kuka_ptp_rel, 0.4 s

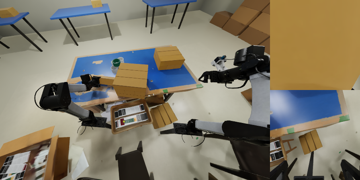R joints -12 77 98 -84 -6 -11, 274 -440 309, 47 1 -88, 1 -100 -1, 95. L joints 13 92 38 18 17 -79, 412 448 79, 81 -11 -57, 57 -6 82, 65. Camera -84 3 717, 52 7 -85, 8 -100 -3

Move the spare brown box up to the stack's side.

L: PTP_REL {A1 -0.14, A2 3.76, A3 -1.95, A4 0.45, A5 -0.84, A6 0.33}
L: GRIP(23.7)
